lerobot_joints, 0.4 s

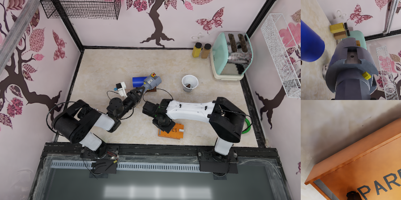R joints 66 104 66 -54 1 102, 133 -28 39, -1 -4 -100, -62 -79 3, 0. L joints -32 90 12 77 7 -77, 300 89 153, 77 -63 -3, -12 -20 97, 34. Camera -130 20 875, 46 3 -89, 3 -100 -2
{"right_j1.pos": 66.3, "right_j2.pos": 103.7, "right_j3.pos": 65.9, "right_j4.pos": -54.0, "right_j5.pos": 0.6, "right_j6.pos": 102.5, "right_grip.pos": 0, "left_j1.pos": -32.2, "left_j2.pos": 90.2, "left_j3.pos": 11.5, "left_j4.pos": 77.0, "left_j5.pos": 6.6, "left_j6.pos": -77.4, "left_grip.pos": 36}

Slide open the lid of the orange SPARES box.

{"right_j1.pos": 62.5, "right_j2.pos": 97.2, "right_j3.pos": 54.3, "right_j4.pos": -54.6, "right_j5.pos": 0.5, "right_j6.pos": 98.9, "right_grip.pos": 0, "left_j1.pos": -32.2, "left_j2.pos": 90.2, "left_j3.pos": 11.5, "left_j4.pos": 77.0, "left_j5.pos": 6.6, "left_j6.pos": -77.4, "left_grip.pos": 0}
